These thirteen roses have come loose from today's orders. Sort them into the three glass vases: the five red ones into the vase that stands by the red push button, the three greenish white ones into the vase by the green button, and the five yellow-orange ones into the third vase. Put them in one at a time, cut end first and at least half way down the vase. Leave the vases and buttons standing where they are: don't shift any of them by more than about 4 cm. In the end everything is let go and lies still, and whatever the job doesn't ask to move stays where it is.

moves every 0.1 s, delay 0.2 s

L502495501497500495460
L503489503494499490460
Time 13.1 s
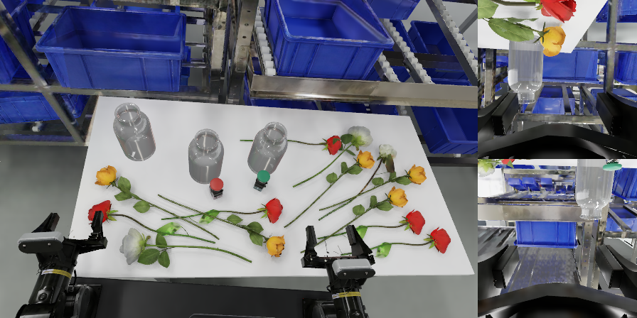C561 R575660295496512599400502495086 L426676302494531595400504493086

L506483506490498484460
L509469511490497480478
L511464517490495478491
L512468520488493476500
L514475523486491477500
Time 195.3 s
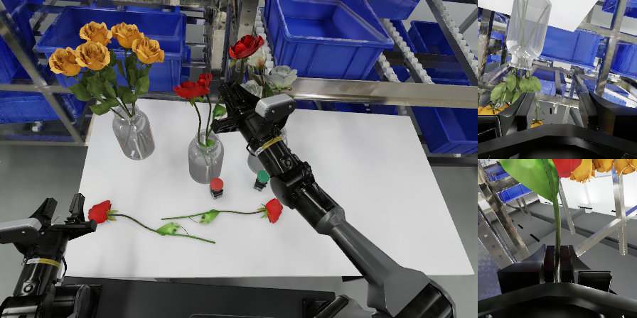C561 R506607349444490583423469444005 L425659306492525597403521487048

R491536508495499497496
R493537507495499497496
R495538506495499498496
R496536504495500498496
R497538503494500497496
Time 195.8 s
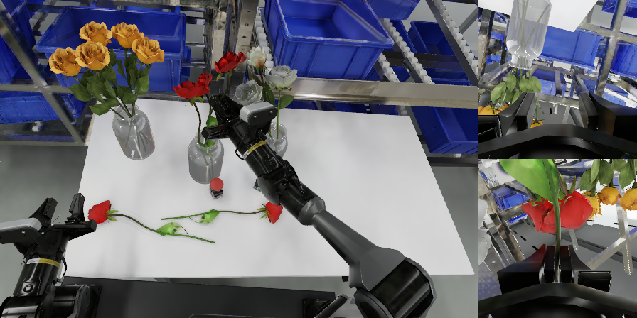C561 R502623354443499582422468446005 L425659306492525597403521487048

R498538502494500497496
R499535501495500498496
R500531499496500499496
R500525498497499499496
R500518497497499500496
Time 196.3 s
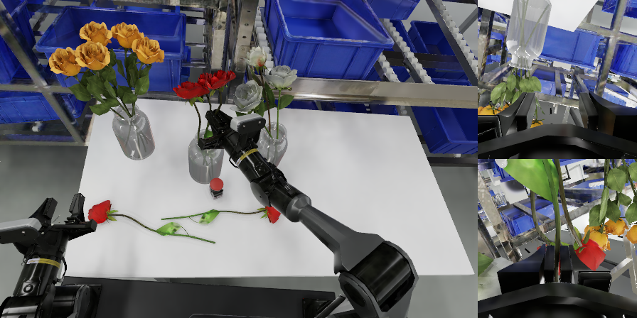C561 R501640356443508582421468448005 L425659306492525597403521487048

R501514497
R501509497498500500496
R501507496
R500507496
R501507496499499500496
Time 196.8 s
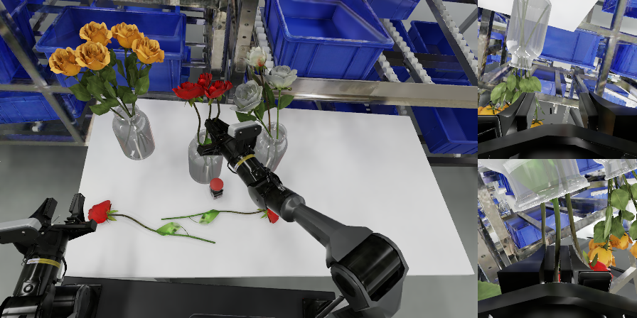C561 R500647356443512582420466450005 L425659306492525597403521487048

R501508496
R501507496498499499496
R501505496
R501502496499500500540
R502502496499500500540
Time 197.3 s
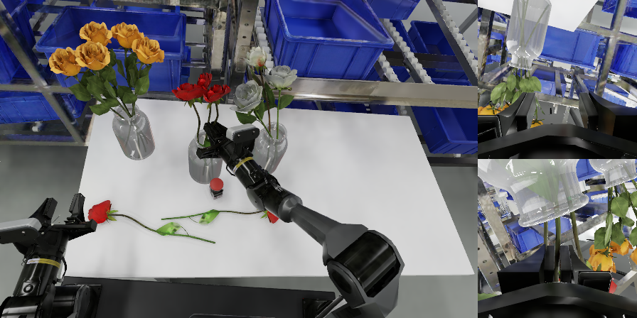C561 R500651356443513581420466450005 L425659306492525597403521487048

R502501496499500500532
R503501497499500500512
R503500497
R502500497
R502499497
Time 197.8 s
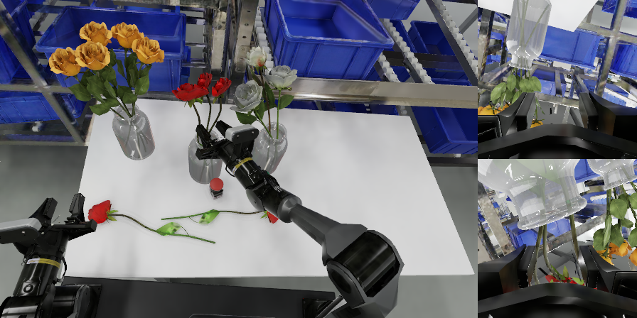C561 R499651355443514581421466450047 L425659306492525597403521487048

R502497498
R501497498
R501496499
R500498499
R500499500
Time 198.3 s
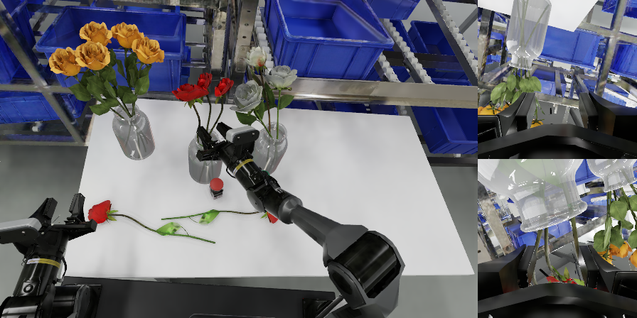C561 R500652355443514581420466450047 L425659306492525597403521487048

hold
hold
R510498488
R519496475
R518493460498497497500
R512489451498494494500
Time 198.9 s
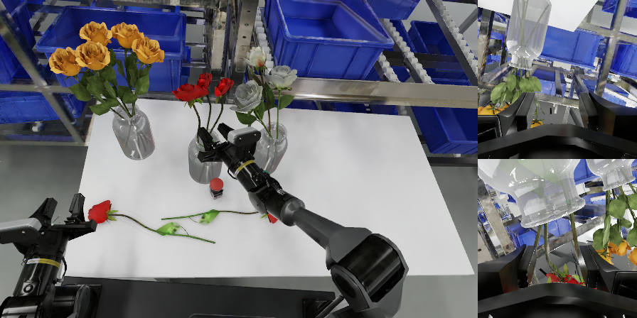C561 R502651352443515581420466450047 L425659306492525597403521487048

R476494459497489488500
R443502470495484482500
R424518478493482477483
R421530482491482474483
R431549482489484471492
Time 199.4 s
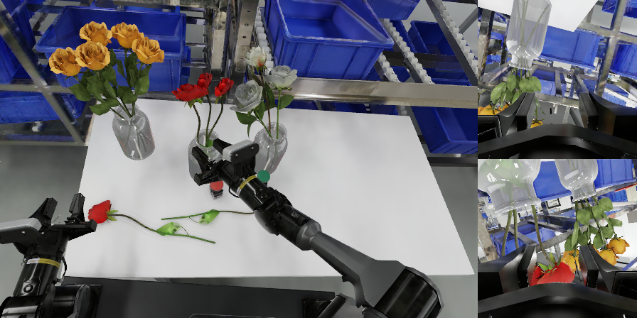C561 R495646336435524572424473441043 L425659306492525597403521487048

R441560481487485469500
R454566480487487468500
R462568478488487468500
R472568475488487468500
R479567473488486468500
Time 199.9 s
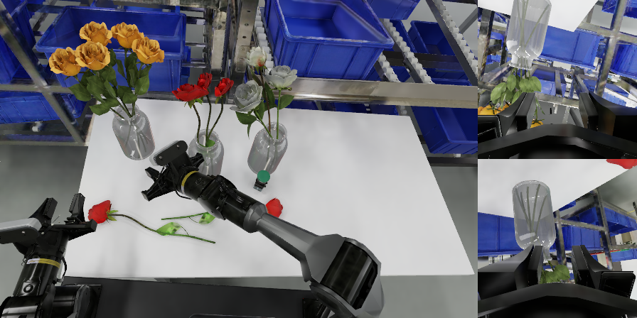C561 R467664329437560549432488427031 L425659306492525597403521487048

R486562469489486469500
R490557467489486470500
R492545465489486474500
R494536465490486477500
R495523467492487482500
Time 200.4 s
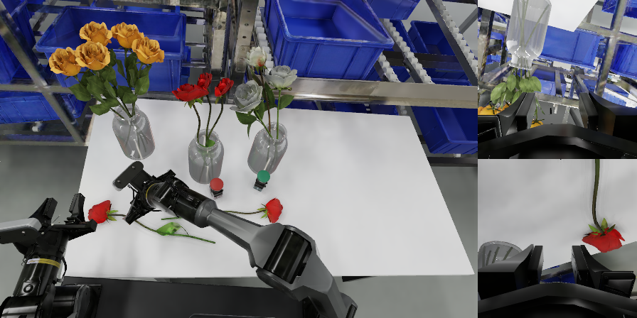C561 R457689318459587527446500416031 L425659306492525597403521487048

R496514470493489486500
R502507479495493490500
R507503488496496493500
R509502493497498494500
R510501495497499495500
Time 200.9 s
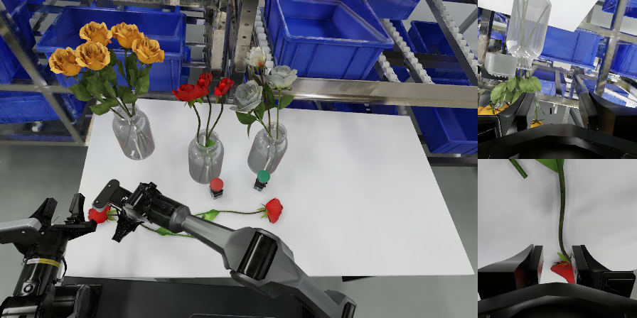C561 R451697308470594515458501409031 L425659306492525597403521487048

R510501495497500495500
R510501495498500495500
R509501496498500496500
R506499498499500497500
R503499499
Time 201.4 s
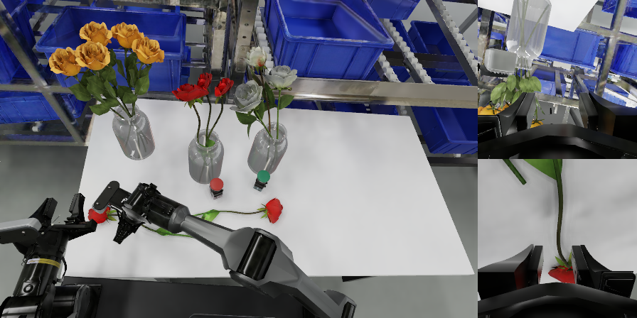C561 R452698307473595513459501409031 L425659306492525597403521487048

R502498500
R500498500
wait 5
R496507501
R493515502
R494516502
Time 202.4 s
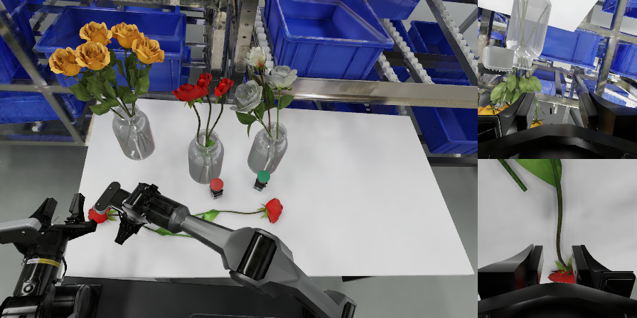C561 R453698307475596512459501409031 L425659306492525597403521487048

R495522502
R494522502
R493520502
R494518502
R495516502
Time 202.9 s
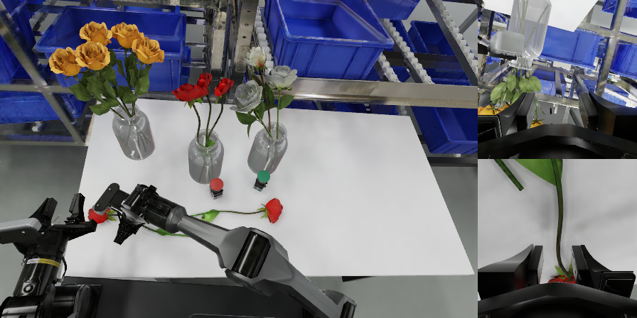C561 R452703308475596512459501409031 L425659306492525597403521487048

R495514502
R495512502
R495512502
R495513501
R496511501
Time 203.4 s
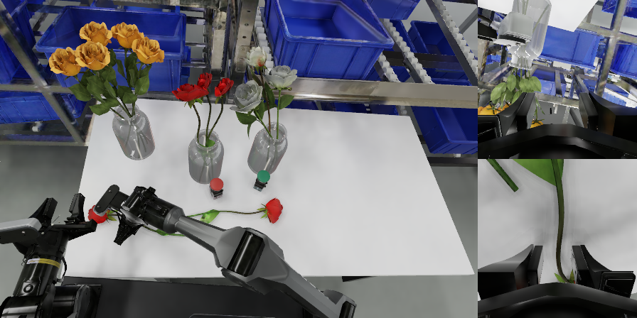C561 R450707308475596512459501409031 L425659306492525597403521487048

R497509500
R498507500
R498505500500500501469
R498505501500500501469
R499506500500500501485
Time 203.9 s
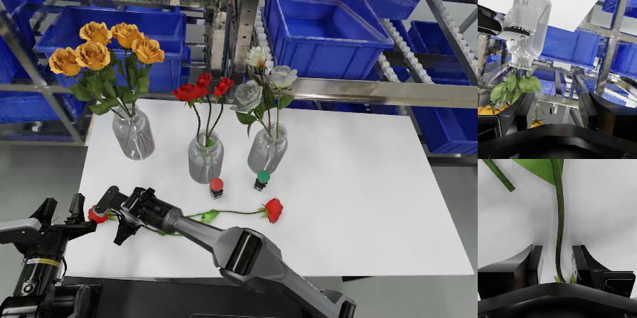C561 R450708308475596512459501409023 L425659306492525597403521487048

R500506500
R500505500
R500505500
R500505500
R500505500
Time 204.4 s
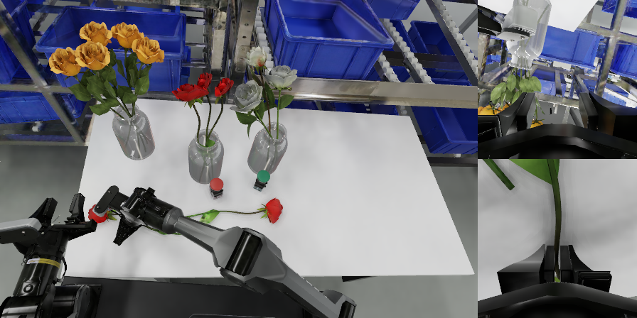C561 R450708308474596512459501409005 L425659306492525597403521487048

R500505500
R500505500
R500505500
R500505500
R500505500
R500505500
R501488499
R501472498501499500496
R515463512501505500496
R528455526501511500496
R522441539504515510496
R513434547506517517496
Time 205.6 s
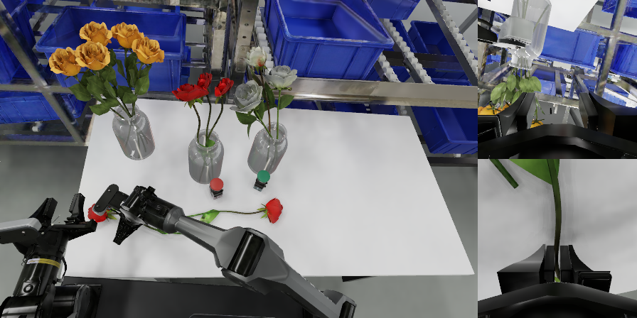C561 R451704309474596513458501409005 L425659306492525597403521487048

R501425546509515524496
R494419542511514528496
R494416538512512529496
R496414536512511530496
R500412533513511530496
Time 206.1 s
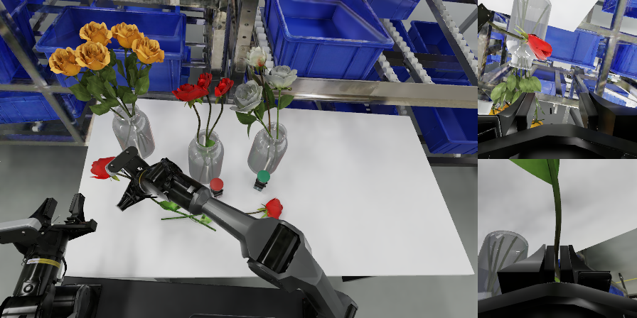C561 R454679326456585529440496420005 L425659306492525597403521487048

R503409532513511530496
R508406529513510531496
R512404528514509531496
R518404525515509531496
R522403523515509531496
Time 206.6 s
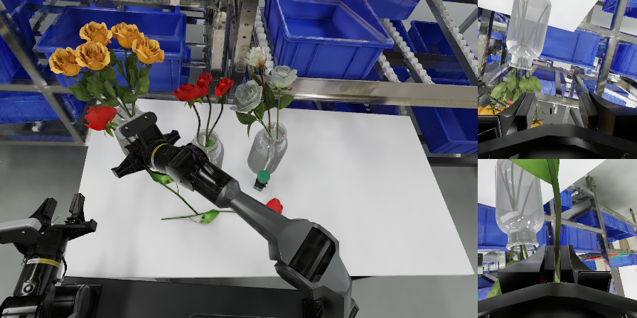C561 R455648337436559549432486428005 L425659306492525597403521487048

R528404519515508530496
R532403517516508530496
R539406515518508529496
R544408512518508529496
R549417511520509525496
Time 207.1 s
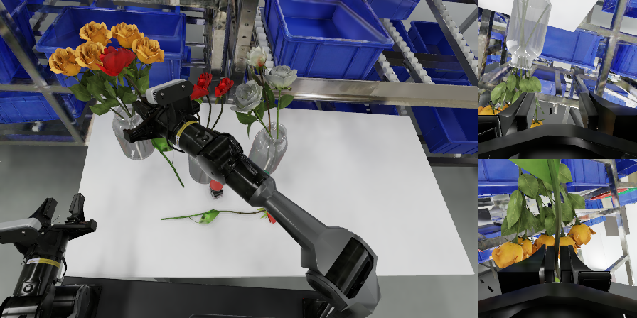C561 R465617345428525564431474433005 L425659306492525597403521487048

R553424511521510522496
R553445514521511514496
R552463517520512508496
R543482518517511502496
R535494518515510498496
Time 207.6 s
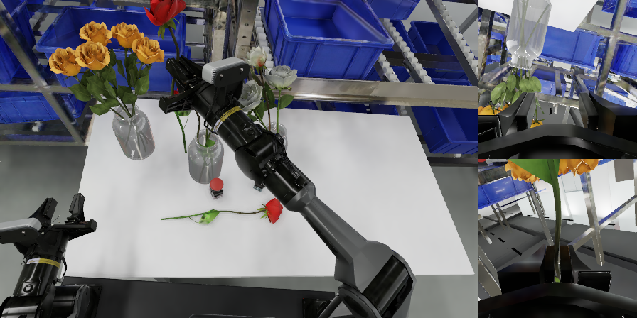C561 R484593350434492575429472435005 L425659306492525597403521487048

R521494511511506499496
R511490506508503501496
R505485501507501502496
R504483500507501503496
R504484501506501504496
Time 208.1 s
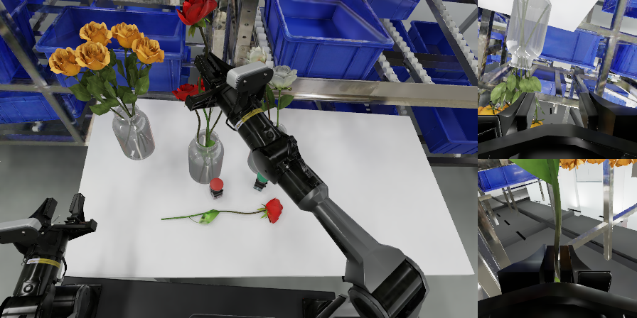C561 R495595354440488579423481439005 L425659306492525597403521487048

R504484501506501504496
R503488501504501503496
R502492501503501502496
R500495501
R500497501
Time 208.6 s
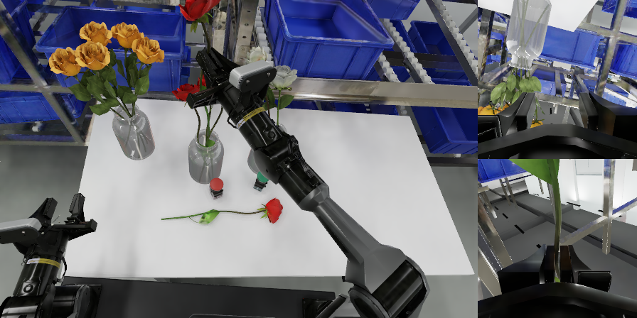C561 R495592354441483579423483439005 L425659306492525597403521487048

hold
R499502501
R499502501
R499502501
R499502501
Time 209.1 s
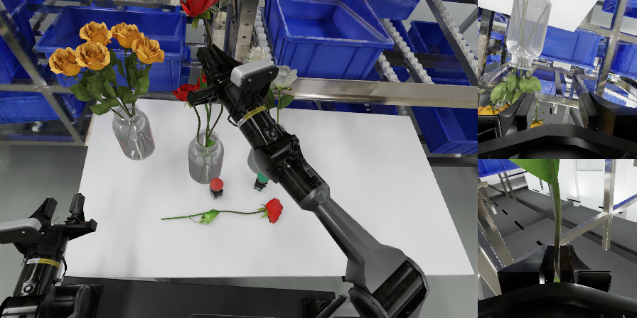C561 R496590354442481579423483439005 L425659306492525597403521487048

R499503501
R499502501
R499502501
hold
hold
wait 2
